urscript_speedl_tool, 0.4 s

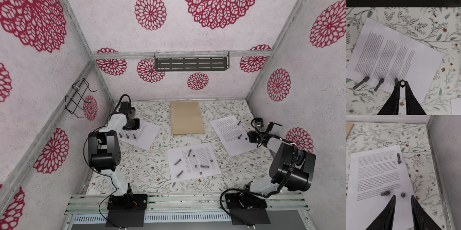R 493 802 495, -2 71 70, 100 0 2, 32. L -260 788 544, 6 93 37, 100 -7 2, 12. Camera 880, -1 77 63, 100 1 0

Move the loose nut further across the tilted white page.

speedl(in_tool([0.000, 0.000, 0.000, 0.00, -0.01, 0.00]), a=5) # right
rq_move(165) # right
speedl(in_tool([0.001, 0.001, -0.002, -0.01, -0.01, 0.01]), a=5) # left
rq_move(255) # left
